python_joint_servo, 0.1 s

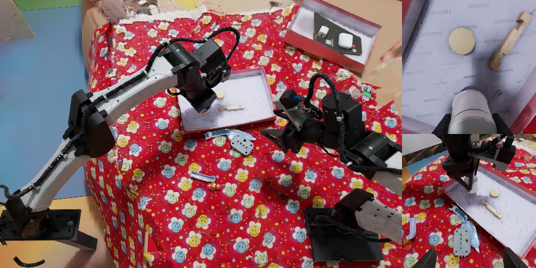R joints 34 48 34 -19 -18 -10, 212 -202 183, 49 71 -51, 82 -57 -2, 66. L joints -52 149 148 -74 2 -1, 334 -34 76, 13 -22 -97, -79 -61 3, 42. Camera -152 -13 894, 43 -2 -90, -1 -100 1
right.servo_j([0.598, 0.835, 0.595, -0.330, -0.315, -0.177])
right.gripper.move(0.066)
left.servo_j([-0.912, 2.609, 2.579, -1.285, 0.031, -0.014])
left.gripper.move(0.042)

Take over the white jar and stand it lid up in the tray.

right.servo_j([0.599, 0.834, 0.593, -0.334, -0.318, -0.179])
left.servo_j([-0.915, 2.633, 2.579, -1.300, 0.009, -0.004])
left.gripper.move(0.036)
